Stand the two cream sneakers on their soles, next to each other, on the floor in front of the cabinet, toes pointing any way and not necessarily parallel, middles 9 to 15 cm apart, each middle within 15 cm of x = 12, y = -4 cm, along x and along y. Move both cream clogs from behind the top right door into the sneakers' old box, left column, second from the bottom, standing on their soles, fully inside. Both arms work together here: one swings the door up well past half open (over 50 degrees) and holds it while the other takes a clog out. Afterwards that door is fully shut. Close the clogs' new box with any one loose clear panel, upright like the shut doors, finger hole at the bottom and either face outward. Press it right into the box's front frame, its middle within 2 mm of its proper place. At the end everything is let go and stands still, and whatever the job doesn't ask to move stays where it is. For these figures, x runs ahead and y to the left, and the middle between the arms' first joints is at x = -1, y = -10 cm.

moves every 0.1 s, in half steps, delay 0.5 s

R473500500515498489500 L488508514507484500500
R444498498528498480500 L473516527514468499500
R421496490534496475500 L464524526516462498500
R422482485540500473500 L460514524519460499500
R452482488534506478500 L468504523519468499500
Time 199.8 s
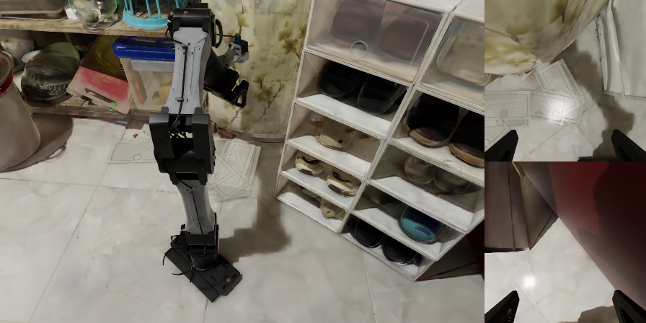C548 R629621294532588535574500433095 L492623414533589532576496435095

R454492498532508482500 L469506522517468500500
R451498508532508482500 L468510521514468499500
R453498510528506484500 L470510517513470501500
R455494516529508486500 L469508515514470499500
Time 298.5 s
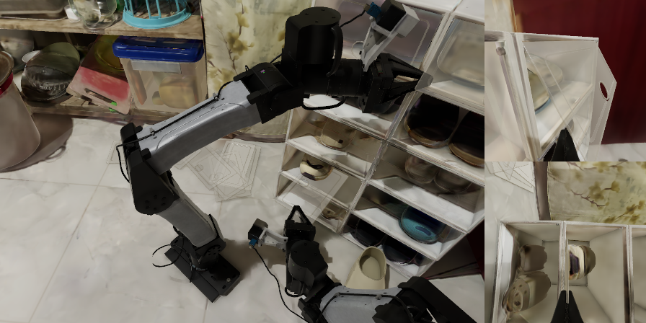C548 R533663356507505600500400505002 L572565351599494487487498401000

R497478492 L501488487494506509500
R498478497 L501482487495506506500
R499480498507500503499 L498484487496506505500
R498480501505500504499 L497488490496504505500
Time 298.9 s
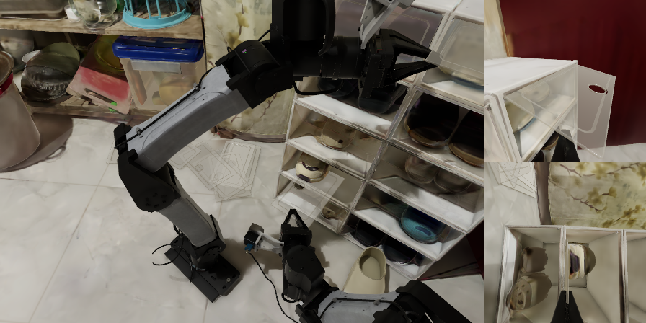C548 R531663354506506600500400506002 L566552343598491482482500402000

R500482503505500504499 L499490491495504504500
R500482503505500504499 L501490492
R500484503505500504499 L501492492497504502500
R500486503 L500490493
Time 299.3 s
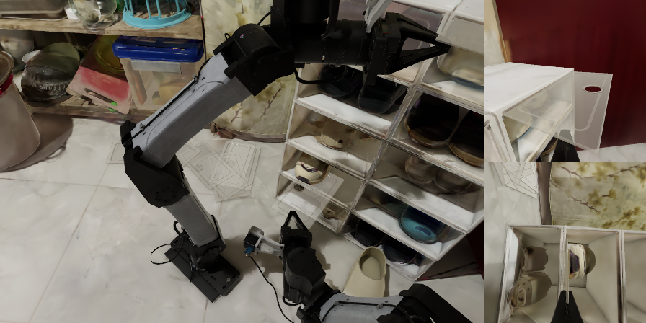C548 R530663353505506600499400507002 L566547343598492481481500402000

R500488503 L500490493497504500500
R500488503 L498490494
R500490503 L498492494
R500492503 L498492494
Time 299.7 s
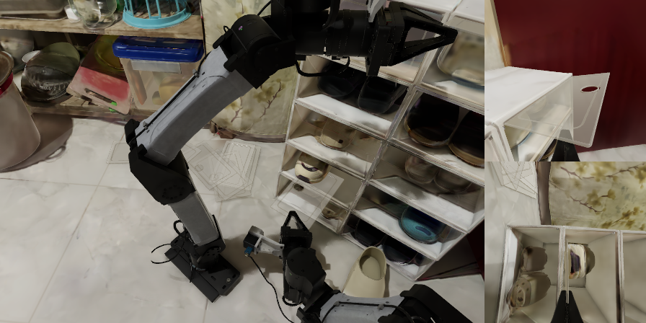C548 R530662353505506600499400506002 L566543342598491480480500402000

R500494503 L498490494
R500496503 L498490494
L498490494
L496490495
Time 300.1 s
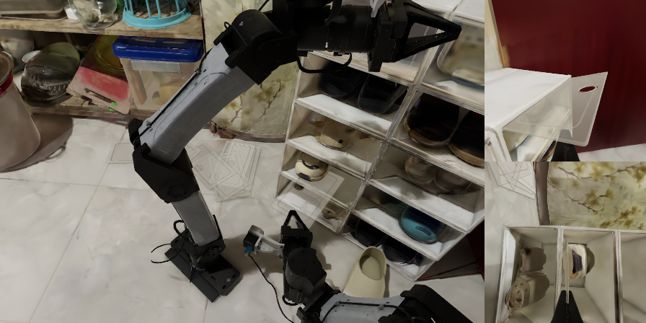C548 R530661353505505600500400505002 L566542342597492479479500402000

L498490497
L498490497
L497492500
L497492500
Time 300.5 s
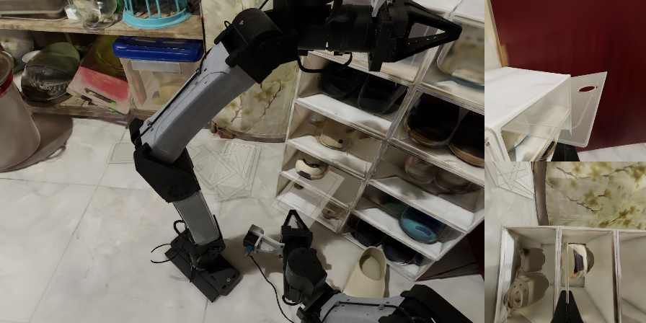C548 R530661353505505600500400505002 L566542342597492478478499402000

L499492498
L499492498
L497492500
L499492498
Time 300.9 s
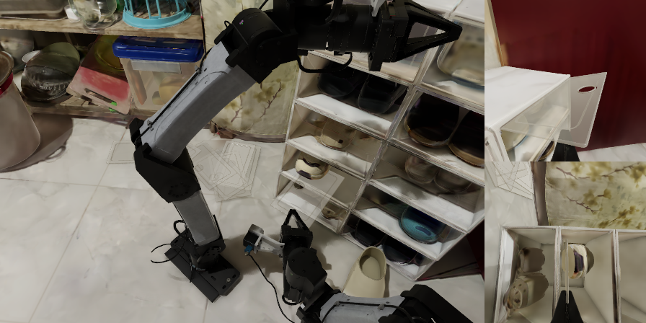C548 R530660353505504600500400504002 L566542342597493478478498402000

L499492498
L499492498
R498514477496502498499 L498492497
R495526452492504499499 L499492498
R495530445476504505499 L498492497
R497536445461502508499 L499492498
R505510462457504516499 L497492500
R514492472460508519499 L497492500
R496496461475508513499 L497492500
R475506444486508505499 L497492500
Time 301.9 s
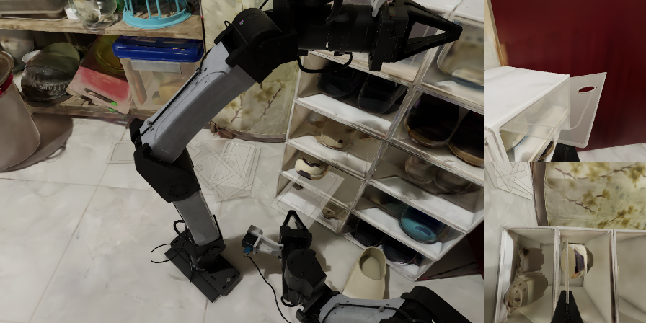C548 R529660351505505600501400505002 L566542341597492478478498402000

R461532425492504496499 L497494500
R456544416493500490499 L497494500
R479542436494502492499 L497494500
R496540434496500491499 L497494500
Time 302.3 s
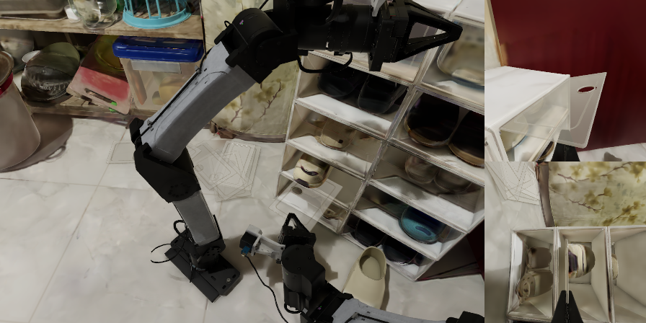C548 R528652346504516599513402515002 L566542341597492478478498402000

R503534426497498492499 L497494500
R505532425499498491499 L497494500
R498532415497492490499 L497494500
R500538414497490485499 L497494500
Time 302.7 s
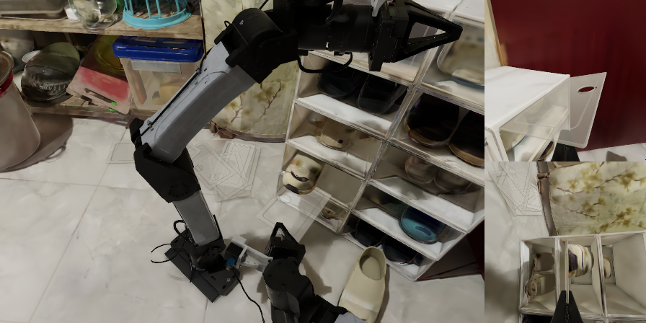C548 R519650336500517599515403517002 L566542341597492478478498402000

R507542421494492482499 L497494500
R526512430494494477499 L497494500
R544480438494496472499 L499494498
R563448444494498472499 L497494500
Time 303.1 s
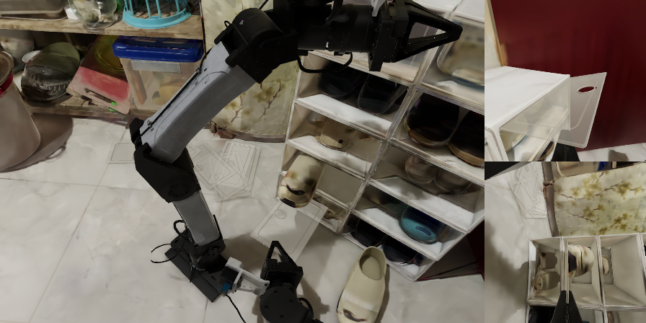C548 R517651325496516599514402516002 L566542341597492478478498402000

R573434447496500471499 L497494500
R573440454494504467499 L499494498
R572450460490506463499 L499494498
R579430473493514466499 L499494498
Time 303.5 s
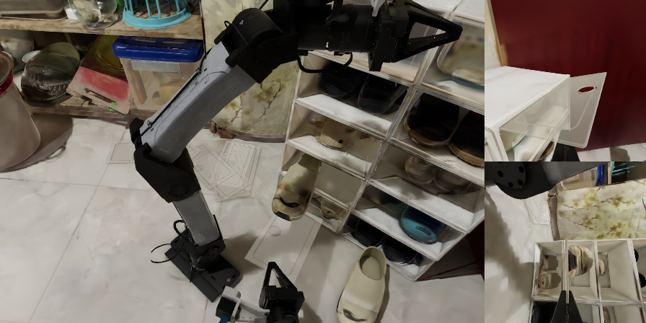C548 R515649314489515598511402516002 L566542341597492478478498402000

R580396481497520472499 L499494498
R584370486503526480499 L499494498
R591354489507530485498 L499494498
R595342488509532489500 L497494500
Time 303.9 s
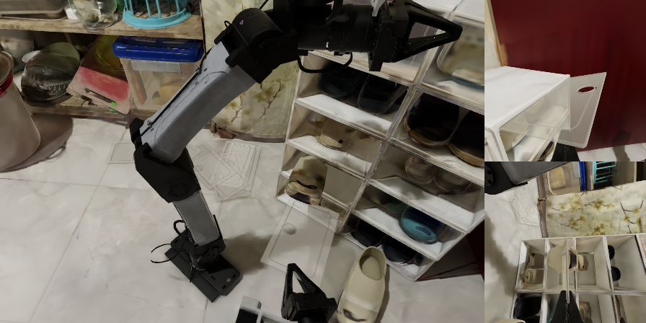C548 R522632305483514597509402516002 L566542341597492478478498402000

R585378495511532492495 L497494500
R587388494509532491500 L498494501
R561452493492524471500 L498494501
R539466496482518458500 L497494500
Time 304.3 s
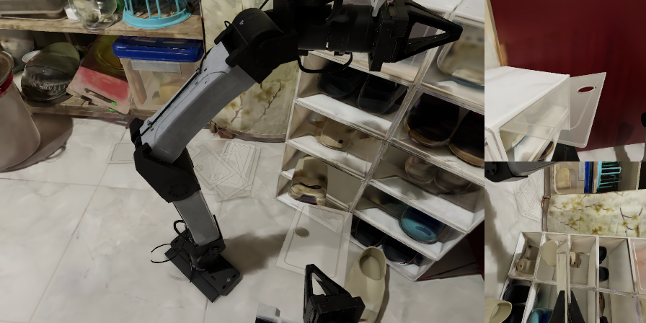C548 R528620300481521596500402522005 L566542341597492478478498403000

R535458494481516460499 L498494501
R539458492481514460499 L498494501
R529458496480510462499 L498494501
R517460500481506464499 L498494501
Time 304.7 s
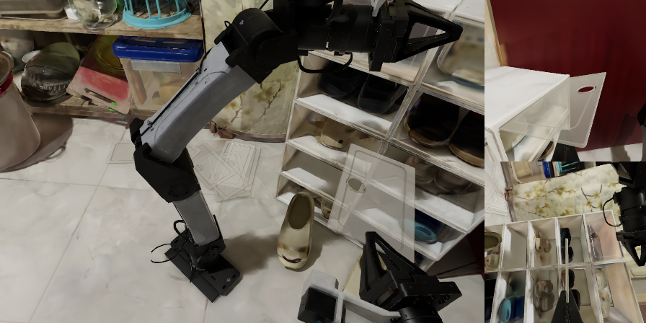C548 R542586298490507599516402509002 L566542341597492478478498403000

R504488526482502468499 L498494501
R498518551482498471499 L498494501
R495552575479498468499 L498494501
R485562578476494470499 L498496501
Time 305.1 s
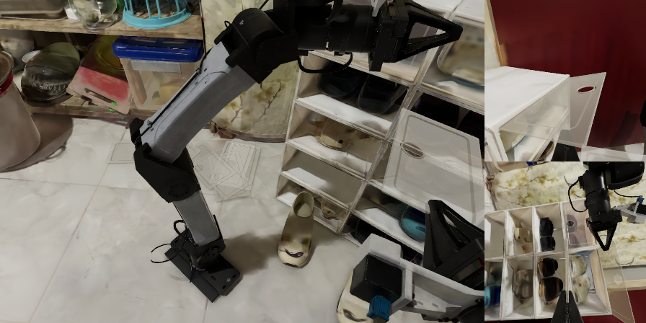C548 R551564295496507600517402507002 L566542341597492478478498403000

R470568571476490473499 L498494501
R469568562475492476499 L500494500
R471570556475494476499 L499494498
R477568554476498478499 L500496500
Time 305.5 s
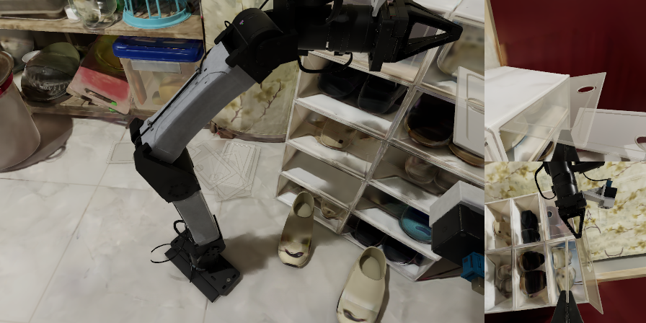C548 R561550296500505600521402504002 L566542341597492478478498403000

R480568551476500480499 L500496500
R478568548476502480499 L499494498
R478568548475502483499 L499496498
R478568548474502482499 L500496500
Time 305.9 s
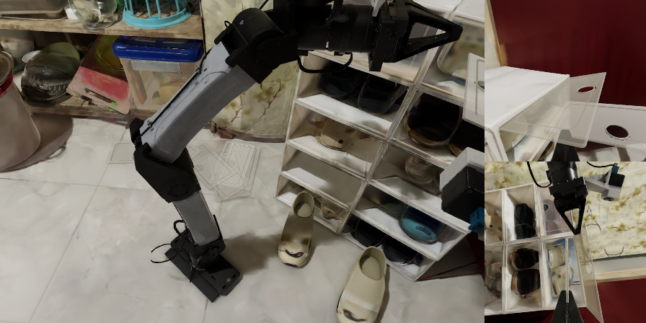C548 R565549303501505600518402505002 L566542341597492478478498403000

R481570548475502483499 L500496500
R480570547474502482499 L499496498
R476574545474502482499 L500496500
R472572543474500482499 L500496500
